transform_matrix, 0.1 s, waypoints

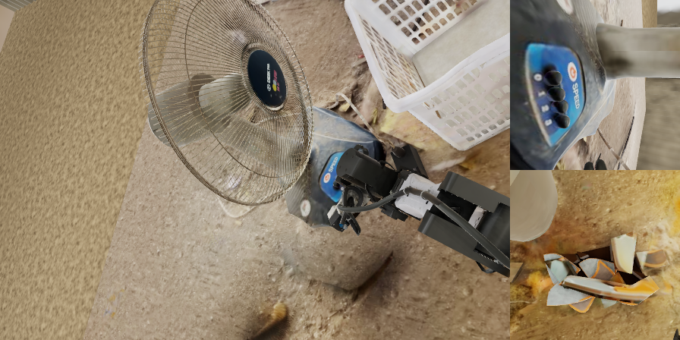R 274 -271 319, 49 1 -87, 1 -100 -1, 92. L -17 551 141, -11 92 -38, 8 39 92, 0. Camera -25 -241 1067, -6 75 -66, 45 -57 -69
right matrix: 0.871 0.005 0.491 0.274 0.001 -1.000 0.008 -0.271 0.491 -0.006 -0.871 0.319; gripper: 0.092
left matrix: -0.990 0.078 -0.114 -0.017 -0.076 0.389 0.918 0.551 0.116 0.918 -0.379 0.141; gripper: 0.000

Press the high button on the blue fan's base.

right matrix: 0.871 0.005 0.492 0.274 0.002 -1.000 0.008 -0.271 0.492 -0.006 -0.871 0.319
left matrix: -0.994 0.033 -0.104 -0.007 -0.083 0.388 0.918 0.544 0.070 0.921 -0.383 0.111
